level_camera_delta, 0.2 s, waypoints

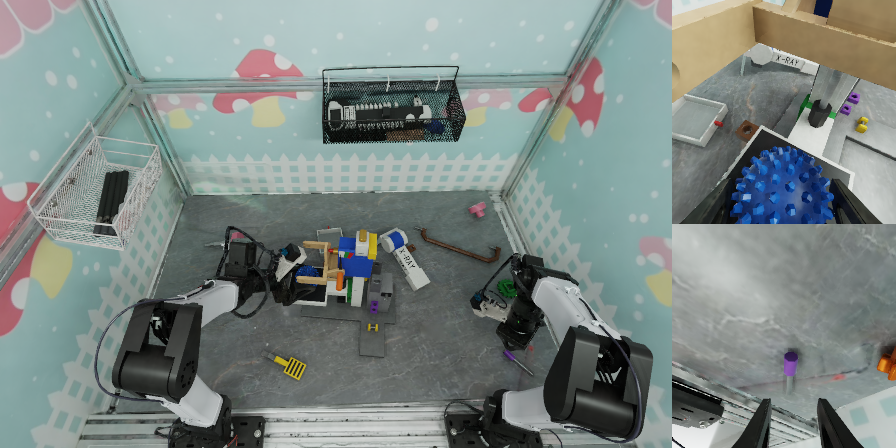R 435 822 306, 15 98 -13, 70 -1 71, 35. L -76 777 457, 84 44 32, 38 -5 -92, 74. Camera 892, 0 77 63, 100 0 0

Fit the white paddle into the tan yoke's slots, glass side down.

L470486496499497500501
